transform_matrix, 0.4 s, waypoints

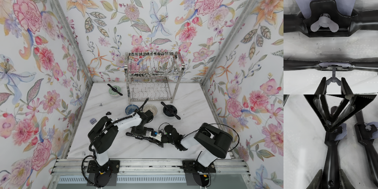R 171 -5 13, 15 84 -53, 99 -16 2, 26. L 184 83 38, -13 3 -99, -23 -97 0, 24. Camera -113 69 887, 62 -1 -78, 0 -100 1
right matrix: 0.067 0.987 0.149 0.171 0.522 -0.162 0.837 -0.005 0.850 0.022 -0.526 0.013; gripper: 0.026
left matrix: 0.964 -0.230 -0.131 0.184 -0.228 -0.973 0.031 0.083 -0.135 0.001 -0.991 0.038; gripper: 0.024

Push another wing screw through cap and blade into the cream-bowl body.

right matrix: 0.068 0.986 0.150 0.171 0.523 -0.163 0.836 -0.006 0.849 0.022 -0.527 0.011; gripper: 0.000
left matrix: 0.963 -0.238 -0.125 0.188 -0.236 -0.971 0.029 0.082 -0.128 0.001 -0.992 0.034; gripper: 0.011
